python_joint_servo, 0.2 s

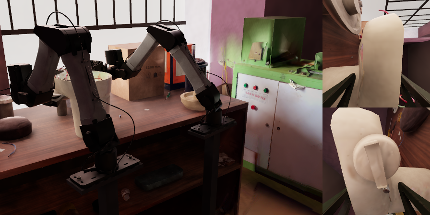R joints 18 127 78 41 -86 82, 396 55 186, -24 97 -1, 0 -1 -100, 91. L joints 13 107 47 55 86 -83, 386 170 197, 30 -96 -1, -3 -1 100, 91. Camera -697 708 488, 68 -66 -32, -70 -72 0
right.servo_j([0.313, 2.224, 1.360, 0.718, -1.500, 1.425])
right.gripper.move(0.091)
left.servo_j([0.234, 1.875, 0.819, 0.962, 1.505, -1.451])
left.gripper.move(0.091)

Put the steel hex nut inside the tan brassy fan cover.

right.servo_j([0.312, 2.214, 1.359, 0.715, -1.501, 1.426])
right.gripper.move(0.092)
left.servo_j([0.233, 1.866, 0.822, 0.878, 1.500, -1.406])
left.gripper.move(0.092)
